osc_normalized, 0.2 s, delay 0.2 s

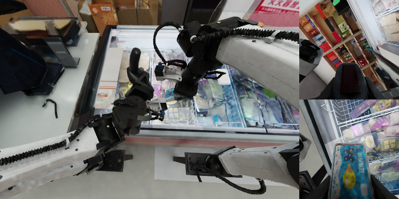R 252 -86 136, -2 19 -98, 97 -25 -6, 60. L 270 55 182, 98 -11 -16, -8 52 -85, 43. Camera 23 10 545, 42 3 -90, 4 -100 -2

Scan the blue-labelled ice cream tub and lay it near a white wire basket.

[0.012, -0.182, -0.058, 0.084, -0.065, -0.092, -0.22, -0.003, 0.013, -0.111, 0.024, 0.165, -0.004, 0.58]
